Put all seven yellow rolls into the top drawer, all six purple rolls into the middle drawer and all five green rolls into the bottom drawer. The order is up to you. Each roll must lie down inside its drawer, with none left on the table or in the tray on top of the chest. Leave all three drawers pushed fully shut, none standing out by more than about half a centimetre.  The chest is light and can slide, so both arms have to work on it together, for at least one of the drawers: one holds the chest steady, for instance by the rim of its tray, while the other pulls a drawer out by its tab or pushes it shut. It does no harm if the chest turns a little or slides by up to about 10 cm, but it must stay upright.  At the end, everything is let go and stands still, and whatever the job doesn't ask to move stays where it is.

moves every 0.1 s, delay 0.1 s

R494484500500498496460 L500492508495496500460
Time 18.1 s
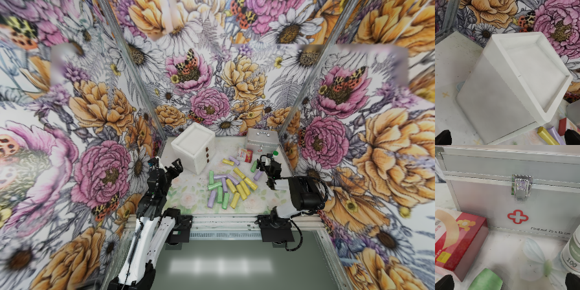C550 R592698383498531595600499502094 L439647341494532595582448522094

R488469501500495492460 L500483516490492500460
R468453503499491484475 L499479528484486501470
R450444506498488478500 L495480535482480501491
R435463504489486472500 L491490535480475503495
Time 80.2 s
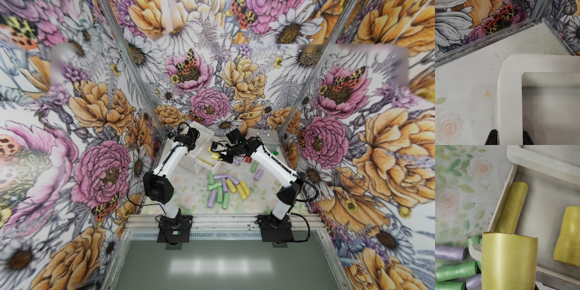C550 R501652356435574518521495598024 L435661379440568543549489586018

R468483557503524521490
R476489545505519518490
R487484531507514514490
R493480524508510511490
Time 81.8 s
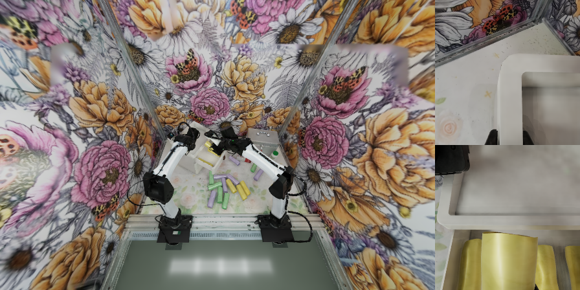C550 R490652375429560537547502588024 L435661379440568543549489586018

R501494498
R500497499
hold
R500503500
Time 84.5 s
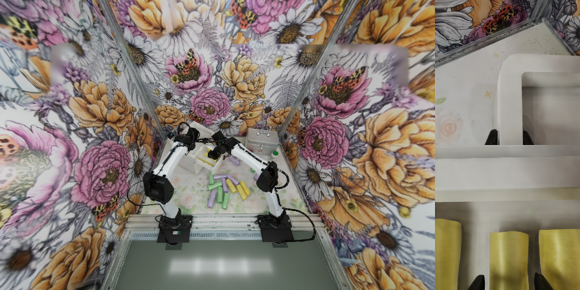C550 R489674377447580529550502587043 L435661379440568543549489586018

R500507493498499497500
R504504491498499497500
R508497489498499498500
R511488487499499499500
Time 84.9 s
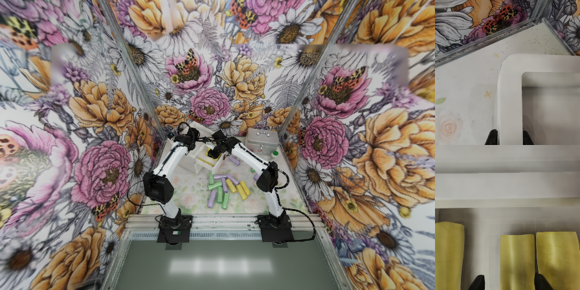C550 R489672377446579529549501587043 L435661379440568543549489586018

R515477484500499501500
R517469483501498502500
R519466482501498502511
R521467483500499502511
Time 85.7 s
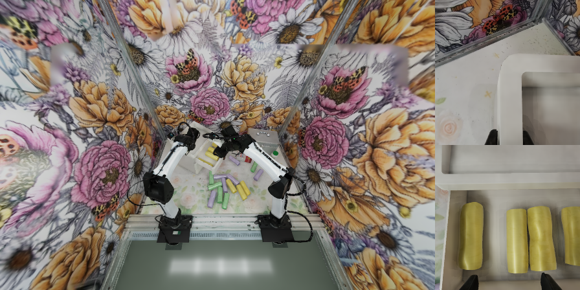C550 R501652367444575535551498586054 L435661379440568543549489586018

R551530431503517483500
R550544439504520483500
R545561453507524482500
R540570463510526483500
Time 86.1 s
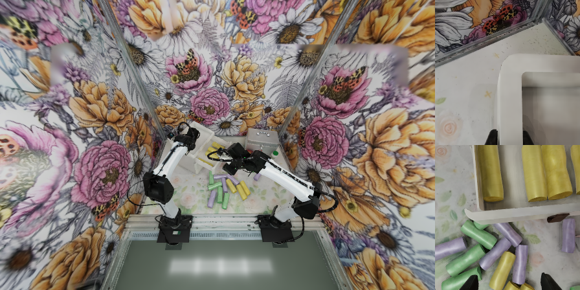C550 R516659342460582542559488580054 L435661379440568543549489586018

R533578474513527485500
R529580482516527487500
R522576493517525491500
R516571500517523494500
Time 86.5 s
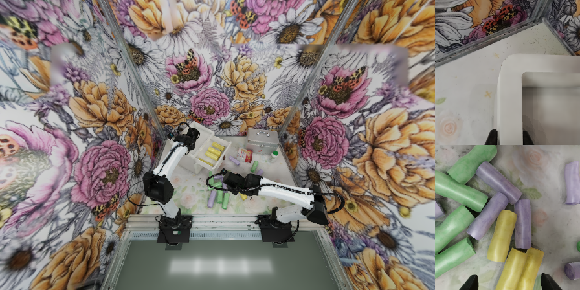C550 R527685328485584553568470566054 L435661379440568543549489586018

R509557508515519496500
R505546511513514498500
R503524510511509500500
R503511506508505500500
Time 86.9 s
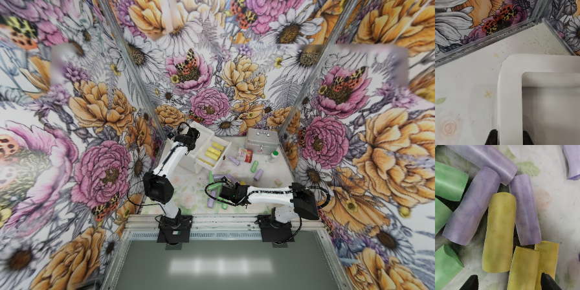C550 R529703329499578562576460551054 L435661379440568543549489586018

R504505503506503499500
R507506501504502497500
R508507500504501495500
R509507499503501494500
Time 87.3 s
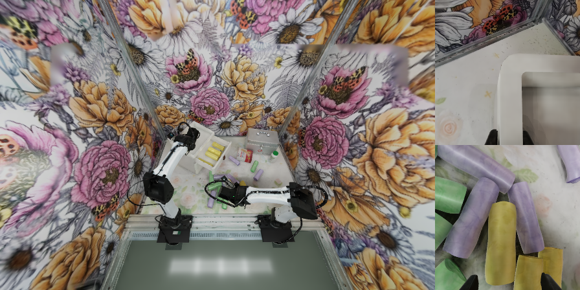C550 R528703330498576565579462548054 L435661379440568543549489586018

R509507499502501494500
R507505499501501496500
R506503499501501497500
R504502499
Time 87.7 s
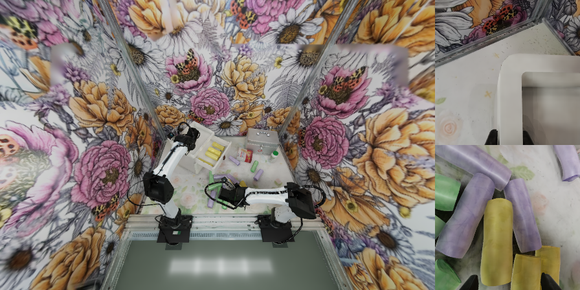C550 R529705330500574567578458546054 L435661379440568543549489586018

R503501499
R502501500
hold
hold
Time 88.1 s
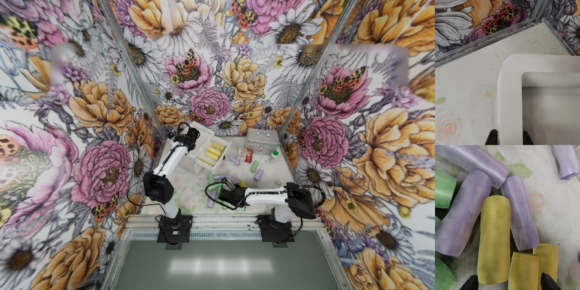C550 R530705330502574567578456545054 L435661379440568543549489586018

hold
R499511508
R498521516
R497530522499499500500
R495531525
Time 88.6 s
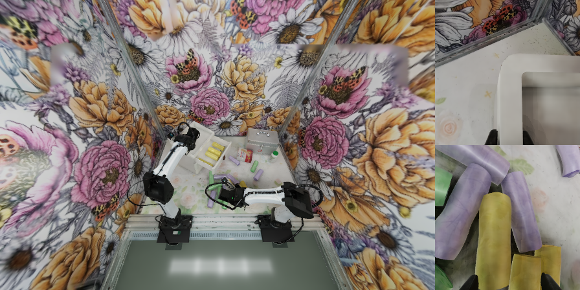C550 R531709332505574567577454545054 L435661379440568543549489586018

R490525521500497504500
R487520517500496506500
R486514513500497506500
R487511511499497506500
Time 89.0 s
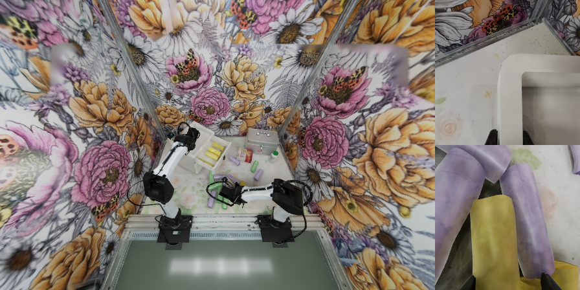C550 R533718338506574567576453545054 L435661379440568543549489586018

R488509509499498505500
R491509508499498504500
R493508505498498503500
R495508503498498502500
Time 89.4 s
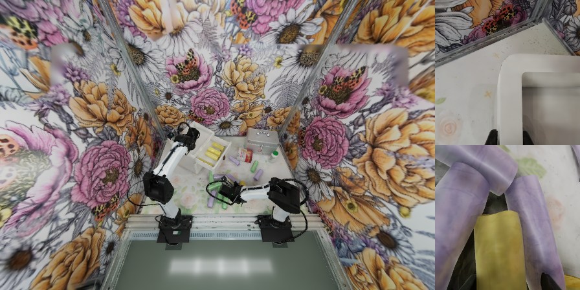C550 R530720340503573569577454545054 L435661379440568543549489586018

R497508501497498502500
R498509500496499501500
R499508499496499501460
R499508499496499501460
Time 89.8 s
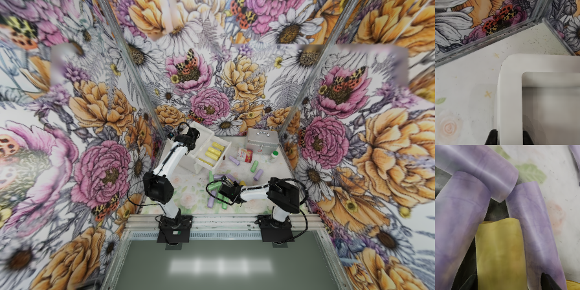C550 R530720341502572569577455545045 L435661379440568543549489586018

R499503500497499501474
R498499500498499501481
R498497499498499501481
R498495498498499501481
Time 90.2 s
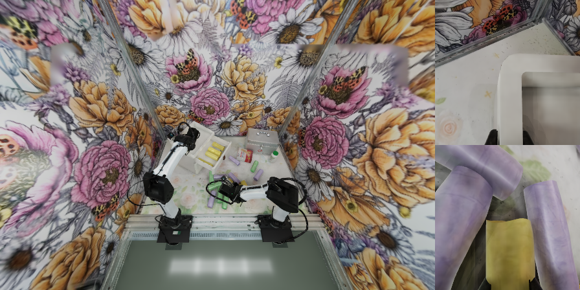C550 R530721341502573568577455546029 L435661379440568543549489586018

R496485494
R494474490
R493458487498498503490
R492444486499498506490
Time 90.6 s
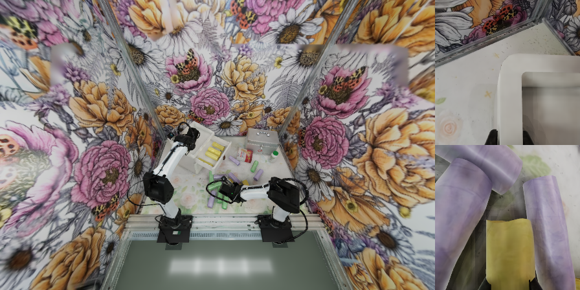C550 R531719340503575566575455547029 L435661379440568543549489586018

R496422490498494510490
R502409494496490512490
R503400500495486514490
R503399506495483514490
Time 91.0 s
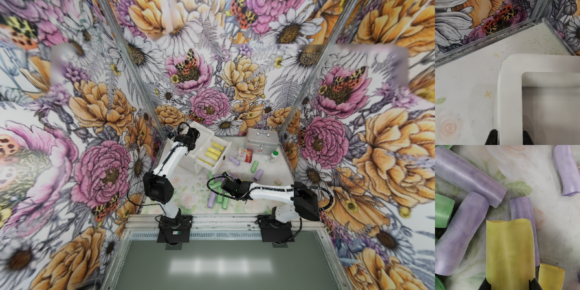C550 R529697338491576564577465553029 L435661379440568543549489586018

R493404511494479513490
R485409513494476513490
R469417519495474515490
R457424524497473516490
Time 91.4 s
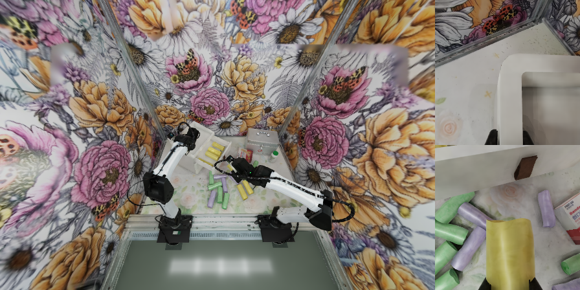C550 R527666345468575558574481565029 L435661379440568543549489586018

R441442531498474517490
R432452535499475518490
R429470534500477518490
R429480534502480518490
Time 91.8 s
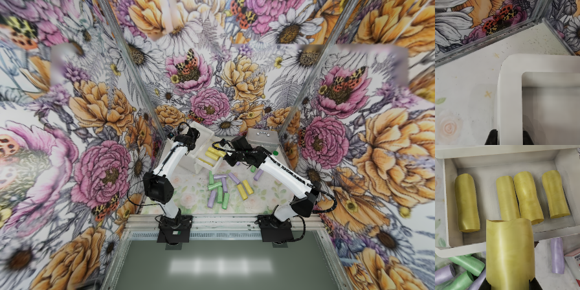C550 R511652359447571546561494579029 L435661379440568543549489586018

R444490524504484517490
R457492517506488516490
R474483508507492514490
R483477505507495511490
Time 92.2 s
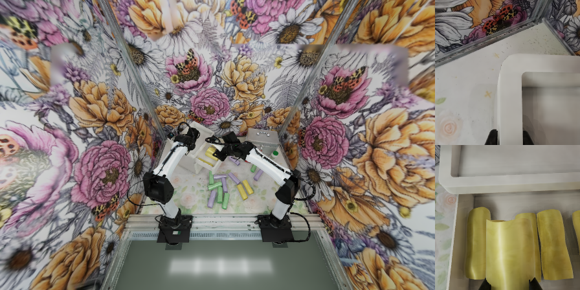C550 R497657367437568536551502586029 L435661379440568543549489586018

R488477503506497509490
R492480503505498507490
R493482503505498506490
R494483502505498505490
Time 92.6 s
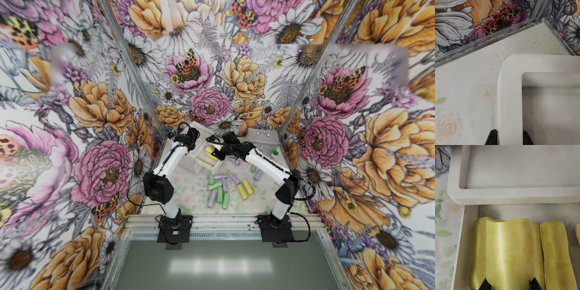C550 R494655367432564536549503587029 L435661379440568543549489586018

R495485502504499505490
R497487501503499503490
R498489500502500502490
R500492500
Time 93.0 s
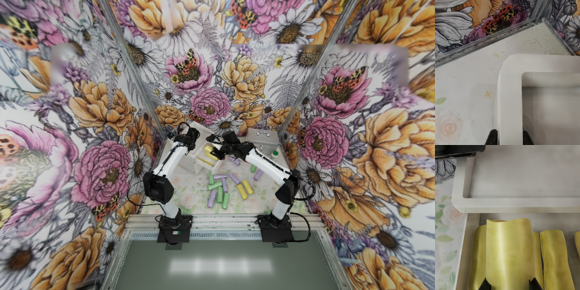C550 R493654368429561537547502588029 L435661379440568543549489586018

R500493500
R500495499
R501496499
R501497499
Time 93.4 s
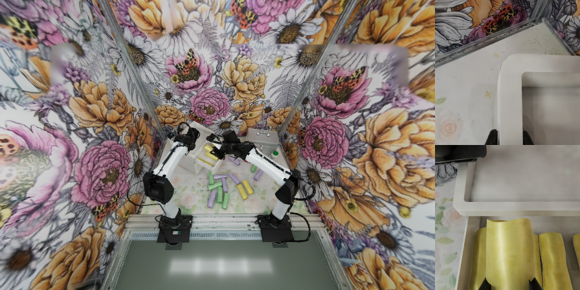C550 R493652368429560537547502588029 L435661379440568543549489586018

R501498499
R501498499
hold
hold
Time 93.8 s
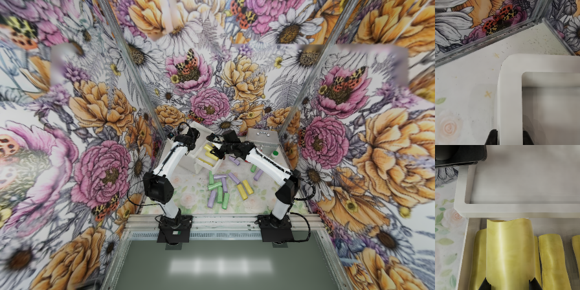C550 R492651368429559537547502588029 L435661379440568543549489586018

R502501499
hold
hold
hold
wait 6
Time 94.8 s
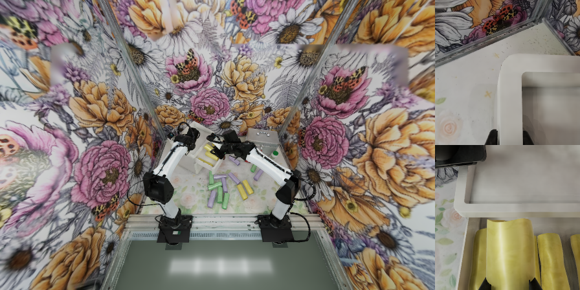C550 R493651368429559538548501588029 L435661379440568543549489586018

R500503500
R500502500
R496516503497500495490
R492530505495499491490
R488543508492499486490
R485555510491499483490
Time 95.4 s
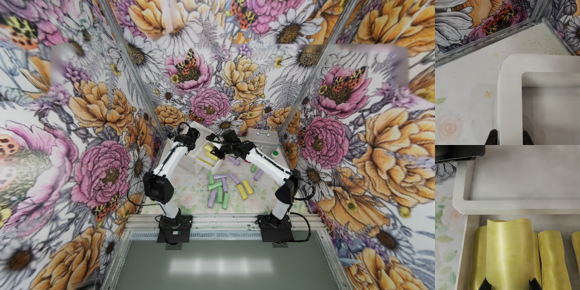C550 R493652368430561537548502588029 L435661379440568543549489586018

R486556506490499483490
R489552502491498484490
R491540500493498487490
R492532501495498489490
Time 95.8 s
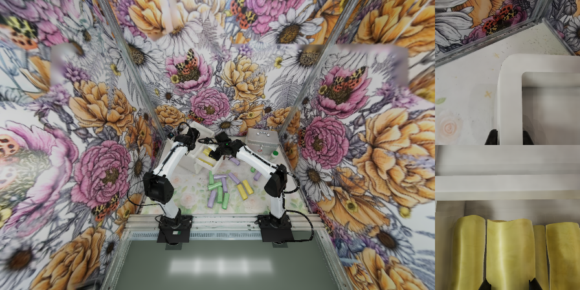C550 R489667372441575531549502587029 L435661379440568543549489586018

R493528500495498491490
R493528499495498492490
R494524498496498493490
R495521498497498495490
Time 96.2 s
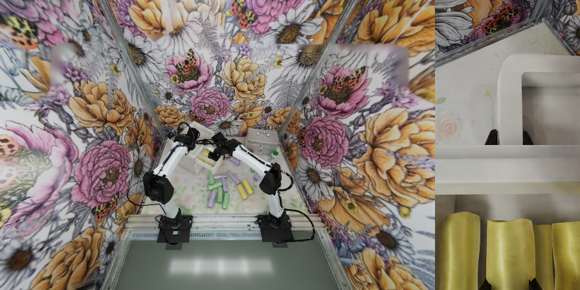C550 R489672372446579528549502587029 L435661379440568543549489586018

R495514498498498496517
R494510498499499497517
R494508498499499497513
R494508498498499497500
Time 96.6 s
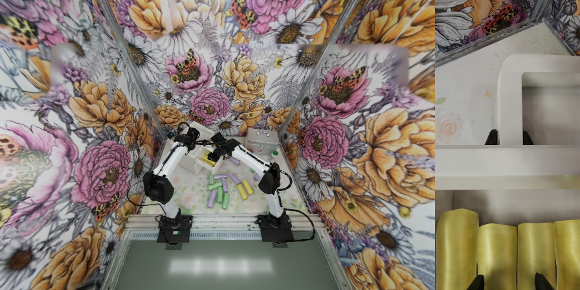C550 R489673372448580528549501587045 L435661379440568543549489586018

R498504496498498498500
R502500495498498499500
R506496493499499500500
R509487491500499501500
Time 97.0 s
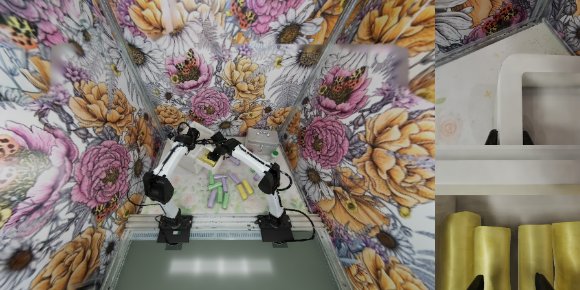C550 R489671372447580528548501588045 L435661379440568543549489586018

R513476489501499503500
R515467488502498505500
R518465486501499505508
R521467486500499504508
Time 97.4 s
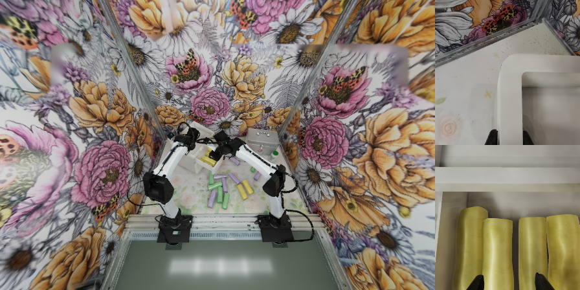C550 R492663369444577531548500588046 L435661379440568543549489586018

R532475477497503501500
R543482466495506498500
R556496454493511496500
R563505450493516496500
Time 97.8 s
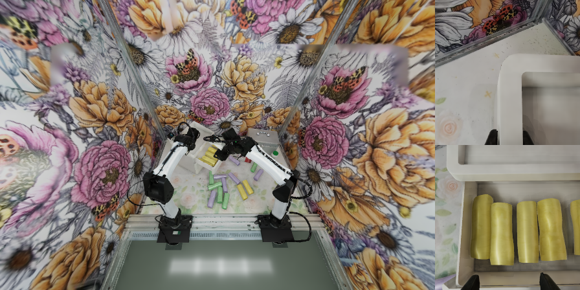C550 R502652362443575533551501586052 L435661379440568543549489586018

R563521451493519496500
R559531456494521496500
R550543460495522496500
R544549464496523497500
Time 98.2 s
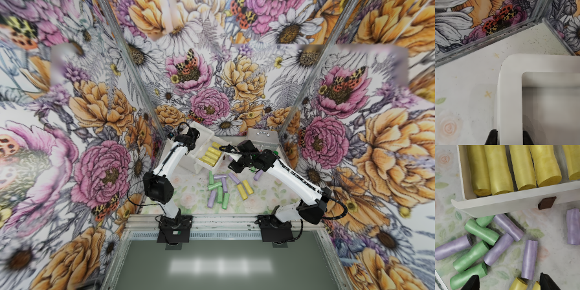C550 R524657344452580537564503576052 L435661379440568543549489586018

R540556469498524498500
R538559473500525499500
R533564478501526500500
R530566481502526501500
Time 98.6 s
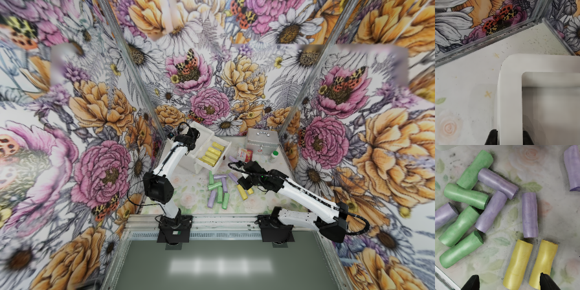C550 R540677329464584542578502562052 L435661379440568543549489586018

R523564488503524501500
R518559493504522502500
R509545501505518503500
R504534506505515504500
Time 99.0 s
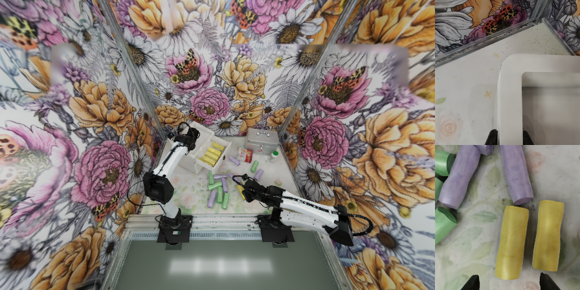C550 R549699321476585547588499547052 L435661379440568543549489586018

R498516509505511504500
R496506508504507503500
R496501506503504501500
R499501504502503500500
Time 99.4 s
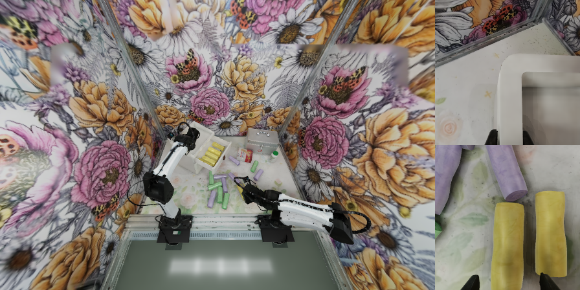C550 R549705323477582552592502538052 L435661379440568543549489586018

R501503502
R501504501
R501504501
R502503500
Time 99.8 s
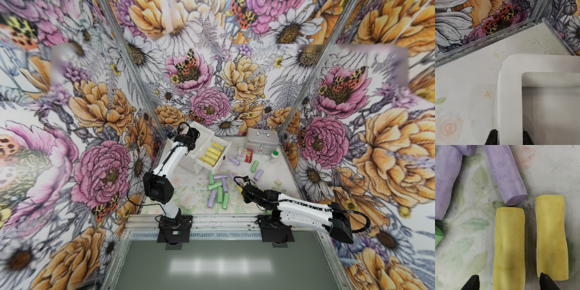C550 R549705323477582553593502537052 L435661379440568543549489586018

R502501500
hold
hold
hold
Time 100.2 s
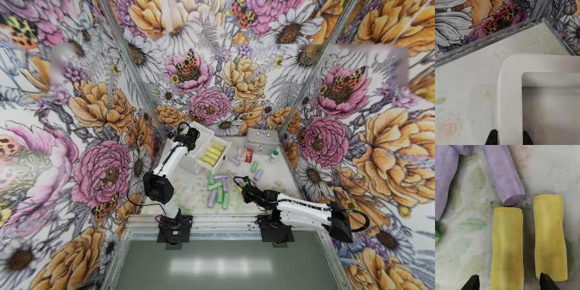C550 R549705323479582554593501536052 L435661379440568543549489586018

R495512509
R489524519499501499500
R487535522
R484539522
R483529516501498505500
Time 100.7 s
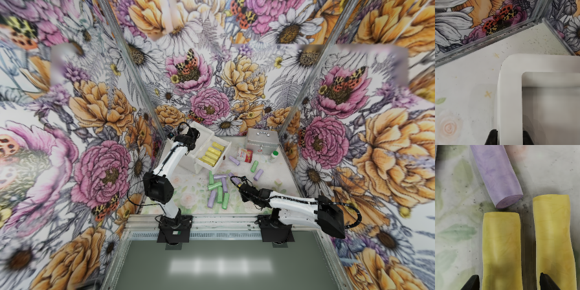C550 R549715327485584552594496533052 L435661379440568543549489586018

R481517514503498508500
R483510511503498508500
R487508508502498506500
R490504506501498505500
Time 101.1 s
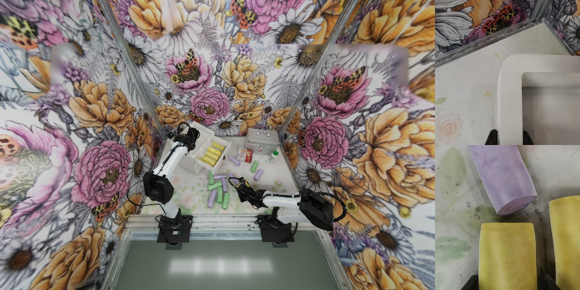C550 R547723330483583554594498533052 L435661379440568543549489586018

R495504503499498503500
R498504501
R499505500
R499504499498498500460
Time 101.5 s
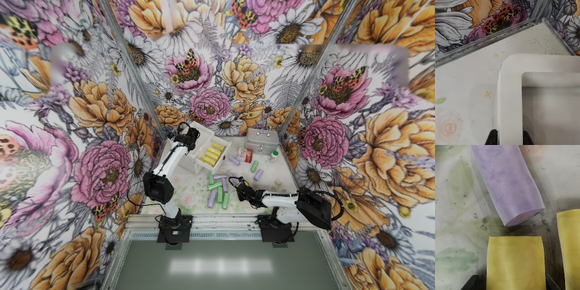C550 R545723331480581555594500534052 L435661379440568543549489586018

R500503499498498500460
R501502498498499499475
R501500498498499499484
R501498498498499499484
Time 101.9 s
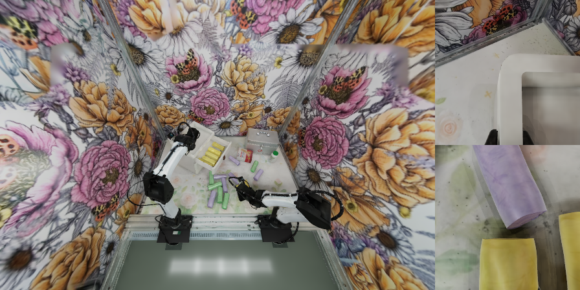C550 R545723332480581556594501534027 L435661379440568543549489586018

R502497499498499499484
R502486499
R500475500
R498462502498498501490
